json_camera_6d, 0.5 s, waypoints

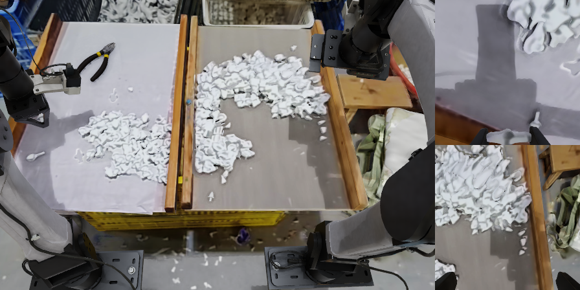R 238 -152 610, 3 11 99, 99 13 -4, 92. L -394 -64 683, -4 50 87, 50 76 -42, 37. Camera 1063, 3 -50 -87
{"right": {"position": [0.238, -0.152, 0.610], "rotation": [0.136, -0.986, 0.102, 0.990, 0.132, -0.042], "gripper": 0.092}, "left": {"position": [-0.394, -0.064, 0.683], "rotation": [0.868, -0.415, 0.273, 0.495, 0.762, -0.417], "gripper": 0.037}}

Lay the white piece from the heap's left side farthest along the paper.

{"right": {"position": [0.238, -0.152, 0.610], "rotation": [0.136, -0.985, 0.102, 0.990, 0.132, -0.042], "gripper": 0.092}, "left": {"position": [-0.427, -0.066, 0.741], "rotation": [0.755, -0.556, 0.347, 0.654, 0.673, -0.345], "gripper": 0.035}}
